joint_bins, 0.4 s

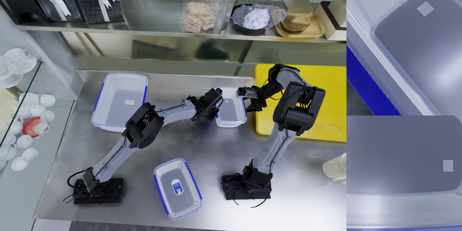R joints -20 118 90 -68 -23 -108, 367 -372 71, 5 41 -91, 100 -6 2, 70. L joints -56 146 118 -24 -6 -13, 363 -207 23, 42 -45 -79, -68 -73 6, 0. Camera -120 13 837, 49 -2 -87, -3 -100 1

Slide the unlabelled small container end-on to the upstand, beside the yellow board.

126 134 137 126 128 129 188 130 138 145 123 131 131 0
